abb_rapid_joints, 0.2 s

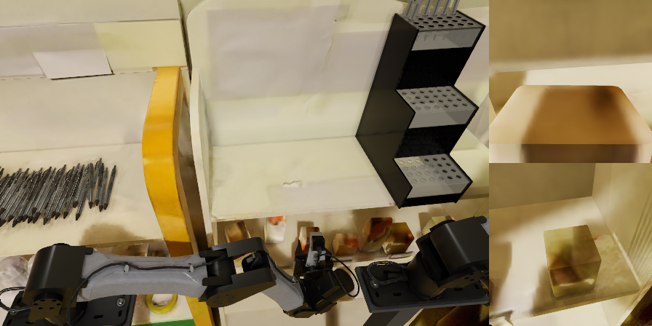R joints -92 154 41 39 -61 -72, 143 -576 -165, 87 -18 -45, -20 -98 0, 92. L joints -82 204 143 30 -74 -30, 238 -194 -245, 98 -10 -14, -10 -99 0, 52. Camera -218 19 540, 72 -4 -69, -7 -100 -1
T_ROB_R: MoveAbsJ [-92.5,153.9,41.0,39.4,-61.4,-72.2], vmax, fine, tool0;
T_ROB_R: g_MoveTo 91.7;
T_ROB_L: MoveAbsJ [-81.7,204.0,143.0,30.3,-74.2,-30.3], vmax, fine, tool0;
T_ROB_L: g_MoveTo 52.1;

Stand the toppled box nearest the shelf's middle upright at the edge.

T_ROB_R: MoveAbsJ [-93.2,150.1,38.7,37.5,-63.7,-72.1], vmax, fine, tool0;
T_ROB_R: g_MoveTo 92.0;
T_ROB_L: MoveAbsJ [-81.5,204.6,143.4,29.7,-74.1,-30.2], vmax, fine, tool0;
T_ROB_L: g_MoveTo 49.3;
